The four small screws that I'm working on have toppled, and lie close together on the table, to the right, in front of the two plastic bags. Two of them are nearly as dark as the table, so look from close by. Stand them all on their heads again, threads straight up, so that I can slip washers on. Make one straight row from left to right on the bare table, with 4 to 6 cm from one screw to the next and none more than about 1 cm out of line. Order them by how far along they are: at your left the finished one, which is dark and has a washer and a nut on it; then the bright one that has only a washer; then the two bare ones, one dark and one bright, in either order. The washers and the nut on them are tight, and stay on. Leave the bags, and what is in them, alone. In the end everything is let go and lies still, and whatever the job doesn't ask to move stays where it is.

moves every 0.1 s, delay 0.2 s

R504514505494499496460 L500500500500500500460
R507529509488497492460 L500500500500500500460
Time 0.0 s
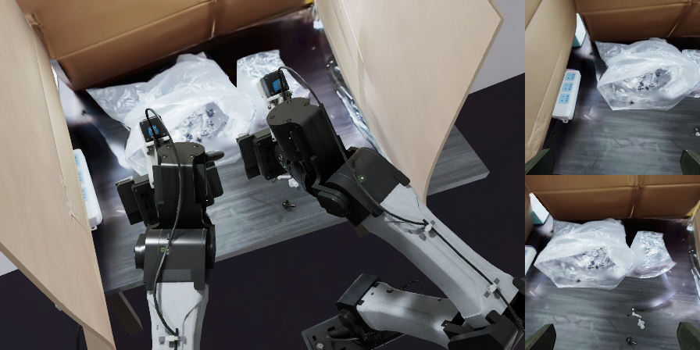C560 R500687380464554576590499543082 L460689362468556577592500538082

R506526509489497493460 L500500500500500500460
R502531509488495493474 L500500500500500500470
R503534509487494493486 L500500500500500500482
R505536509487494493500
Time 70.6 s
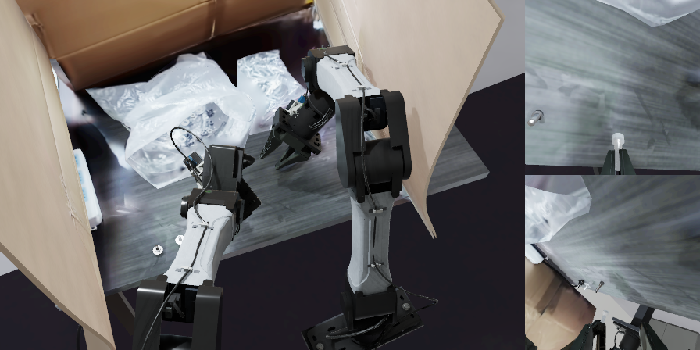C560 R501742397441575469581553474036 L484745374506592538579473554005

R501498502503500493500 L493507510482506505496
R501498501503500493500 L496508511481505505496
R501499501503500493500 L498508511481505505496
R500499501502500495500 L499505512489503504496
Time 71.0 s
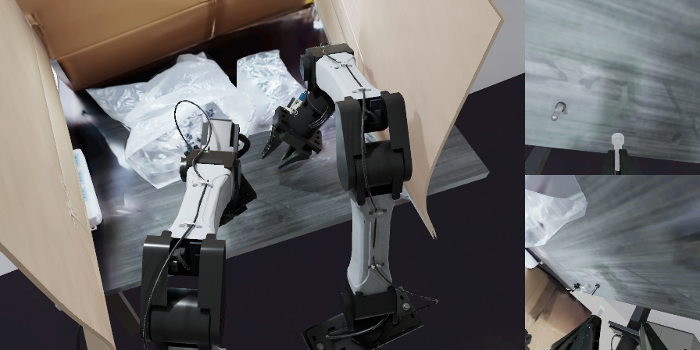C560 R502742398445578471583550475036 L482748373504599514583489555005

R499499500501500496500 L499505513497502503496
R499500500501500496500 L498505510
R499500500501500496500 L498507509
R499499501501500496500 L498510507
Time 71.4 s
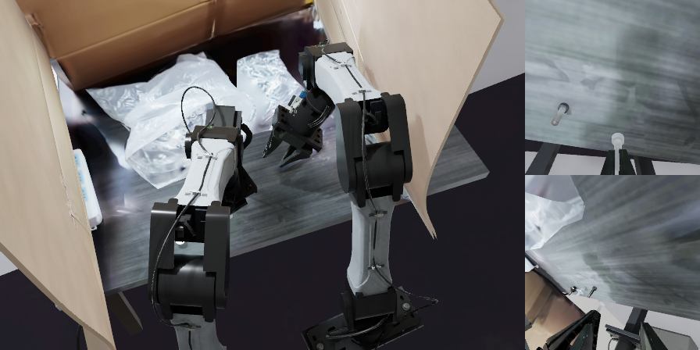C560 R502742398448581472585547476036 L482749374503600504584496554005

R500499501501501497500 L498512507
L498511504
L498510501
L498509500
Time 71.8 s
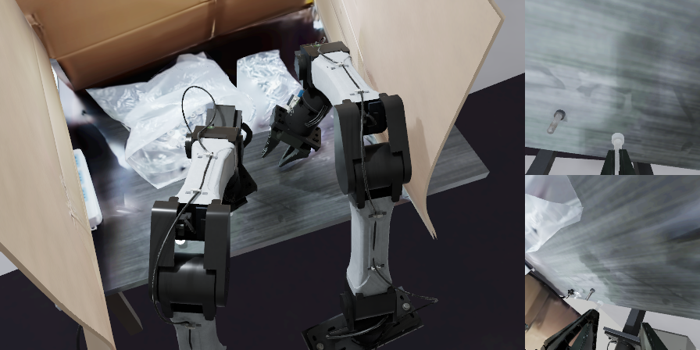C560 R502741398450582474586545476036 L482750376503600506584494554005

L498509500
L498509500
L498509500
L498508500
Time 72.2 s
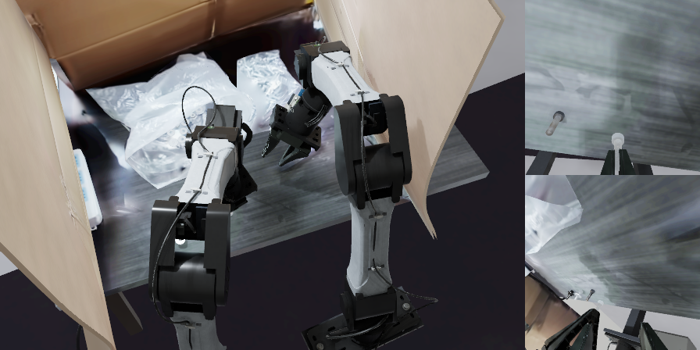C560 R502741398450583474586544476036 L482751376502600506584495554005

L499505500
L499502500
hold
hold
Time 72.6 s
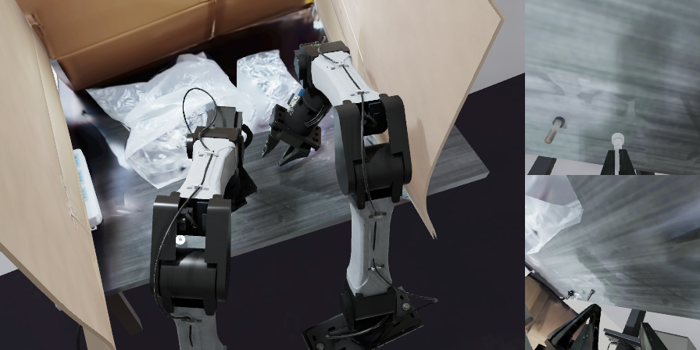C560 R502741398450583474586544476036 L481752376501600505584497554005

hold
L500505498498500500496
L500509497
L500511497496500500496
L500508497497500500496
L500507498497500500496
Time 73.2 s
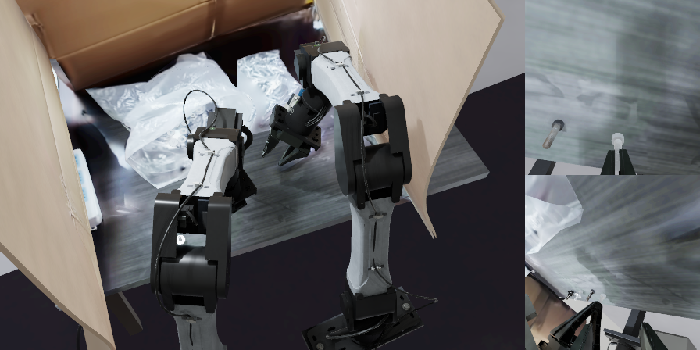C560 R502741398450583474586544476036 L481755375501600503584498554005

L500505498497500500496
L500504498
L500504499
L500503499499500500496
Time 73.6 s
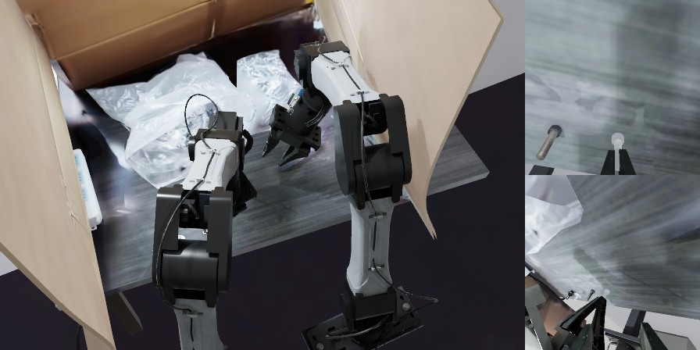C560 R502741398450583474586544476036 L481758374501600499585500553005

L500503498
L500503499
L500503499
L500503498
L500503499
L500503499
L500503499
L500503499
L500501499
L500500499
L500500499499500500532
L500500499499500500532
L500499500499500500520
L500496501
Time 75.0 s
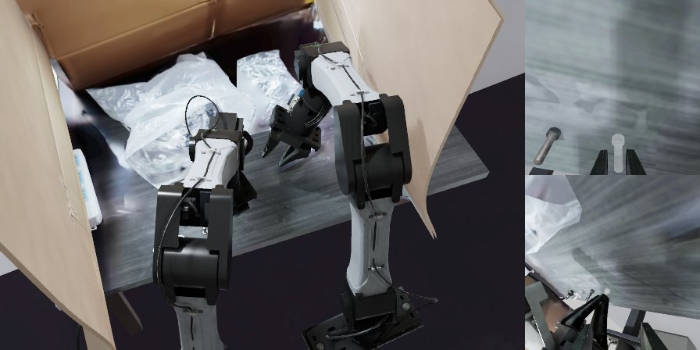C560 R502742398450583474586544476036 L481759374500600498585501553035

L500495502
L500495502
L500486505505500500500
L500478508508500500500
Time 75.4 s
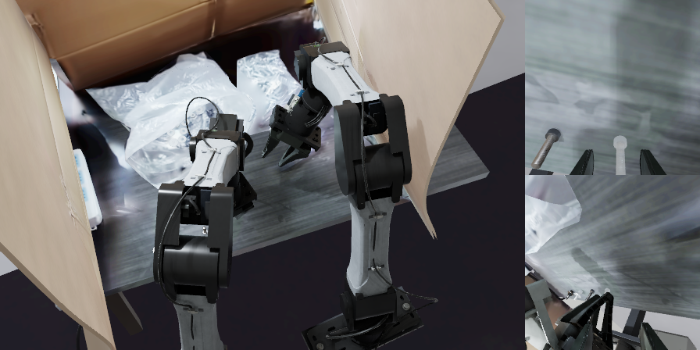C560 R502742398450583474586544476036 L481759374500600497585501553035

L501467510512500499500
L501458512515500499500
L494452507512500499500
L488451500508500499500
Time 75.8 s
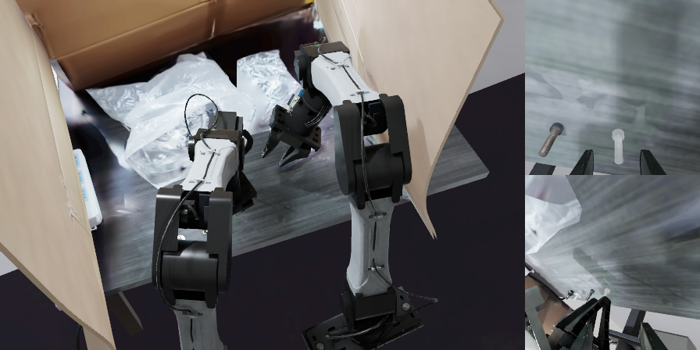C560 R502742398450583474586544476036 L481753375501600504585497553035

L480455496506500500500
L471459494507499499500
L478470498507500499500
L489479503507501499500
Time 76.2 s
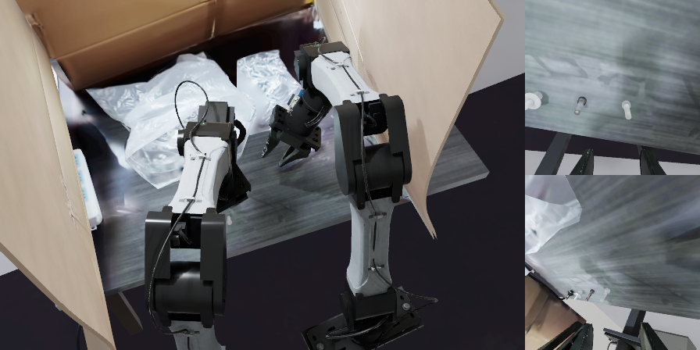C560 R502742398450583474586544476036 L476742371501600505584497554035

L499486505506502499500
L500488505505501499500
L500488504505500499500
L500488504505499499500
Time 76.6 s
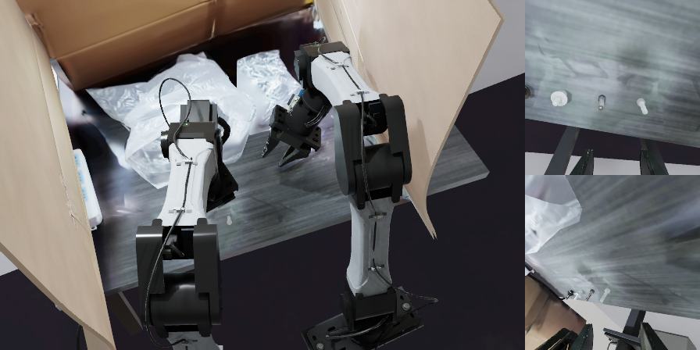C560 R502742398450583474586544476036 L473740371500600506585496553035

L500489503504499499500
L500492503
L499496503
L499499501
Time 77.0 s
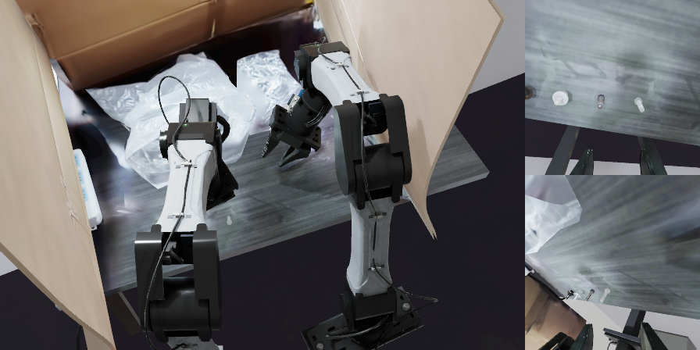C560 R502742398450583474586544476036 L473738371500599510585495552035

hold
hold
hold
hold
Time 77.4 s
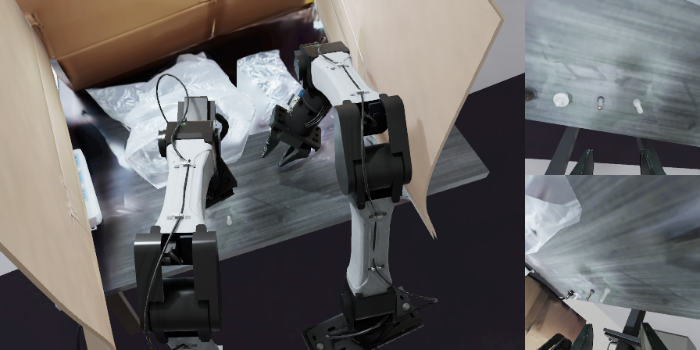C560 R502742398450583474586544476036 L473737372500599510585494553035

hold
hold
hold
hold
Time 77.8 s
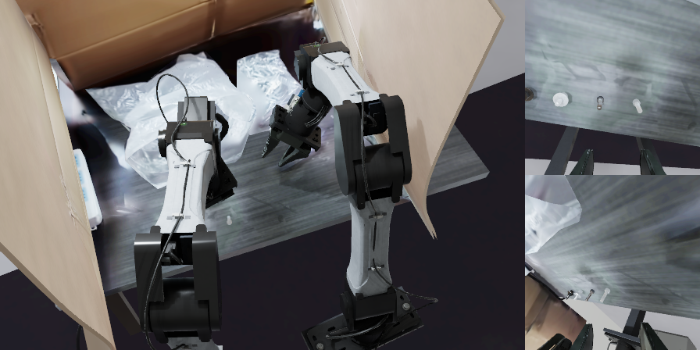C560 R502742398450583474586544476036 L473737372500599510585494553035

hold
hold
hold
hold
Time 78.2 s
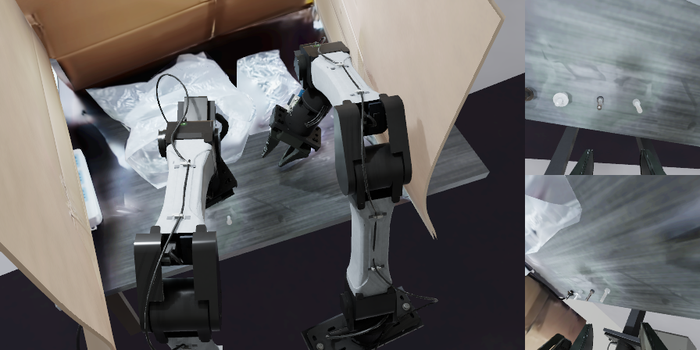C560 R502742398450583474586544476036 L473737372500599511585494553035

hold
hold
hold
hold
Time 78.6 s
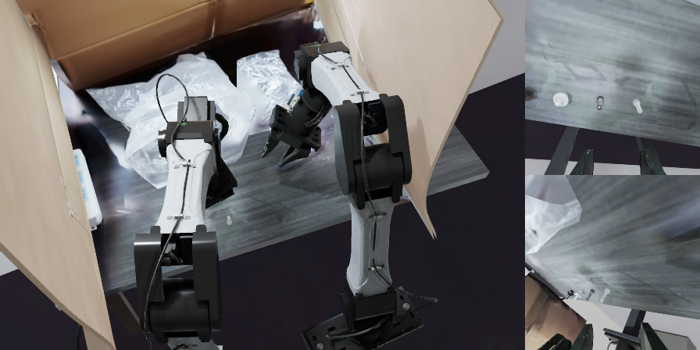C560 R502742398450583474586544476036 L473737372500599511585494553035

done
